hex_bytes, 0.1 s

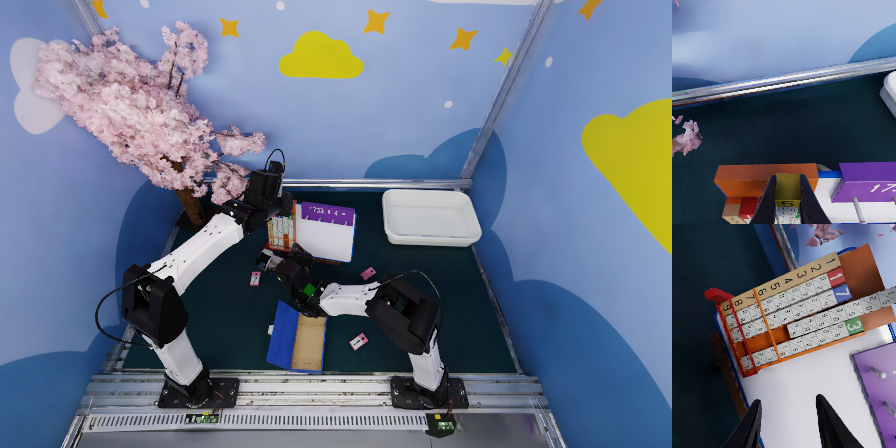R -123 749 498, -23 30 93, 43 -82 37, 38. L -154 632 618, 18 55 81, 98 0 -22, 16. Camera 894, 1 78 63, 100 -1 0

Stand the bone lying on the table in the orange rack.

80080080080080080098F800800800800800800FFF
